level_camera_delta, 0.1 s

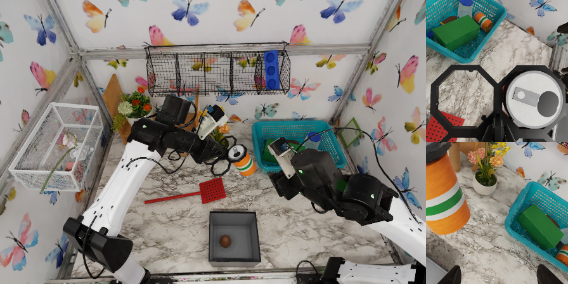R 179 550 371, -28 58 76, 83 -25 50, 64. L 16 539 423, 79 59 18, 42 -30 -86, 7. Camera 886, -1 76 65, 100 1 0

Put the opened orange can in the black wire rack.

R487476485512497498499 L513483494505513490493
